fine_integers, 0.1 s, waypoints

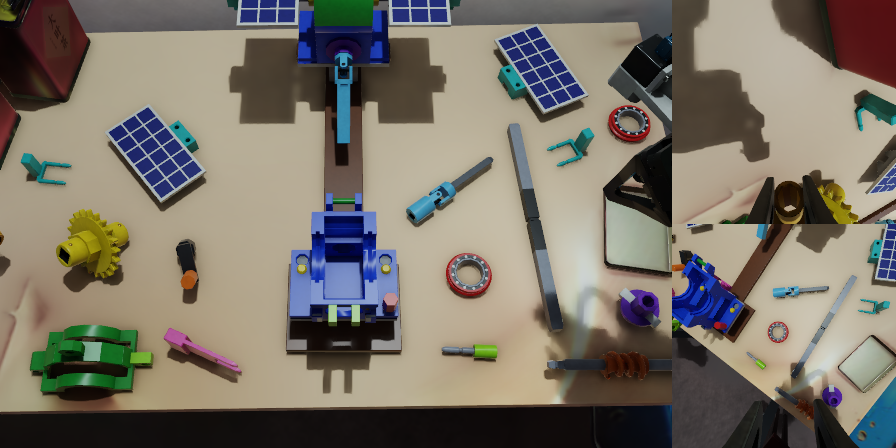R 301 -279 307, 29 38 -88, 57 -81 -16, 36. L 376 488 78, 19 -19 -96, 82 -52 26, 21. Camera 12 -7 856, 41 0 -91, -1 -100 -1
30147,-27940,30653,-26795,-7936,-5708,3609,37618,48761,7786,25319,13803,1086,2080

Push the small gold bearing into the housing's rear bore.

30102,-27919,30629,-26848,-7995,-5793,3582,35730,44626,13178,25323,12303,984,0
